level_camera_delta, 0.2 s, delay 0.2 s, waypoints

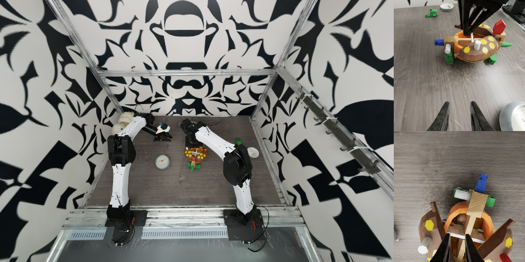R -15 682 430, -2 96 27, 100 1 4, 17. L -180 681 481, 84 52 -19, -21 -1 -98, 24. Camera 801, 0 78 63, 100 -1 0

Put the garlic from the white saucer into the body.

R503487496499501499501 L500500500500500500501
